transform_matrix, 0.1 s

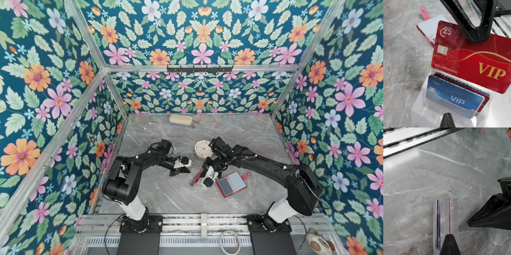R 190 12 147, -19 65 -74, 51 71 49, 0. L 231 85 96, -18 -84 -51, -98 19 2, 0. Camera -110 62 911, 62 0 -78, 0 -100 0
right matrix: -0.842 0.506 -0.186 0.190 0.281 0.707 0.648 0.012 0.460 0.494 -0.738 0.147; gripper: 0.000
left matrix: -0.081 -0.981 -0.177 0.231 -0.500 0.194 -0.844 0.085 0.862 0.021 -0.506 0.096; gripper: 0.000

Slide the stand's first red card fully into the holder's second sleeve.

left matrix: -0.082 -0.981 -0.177 0.231 -0.500 0.194 -0.844 0.085 0.862 0.019 -0.506 0.096
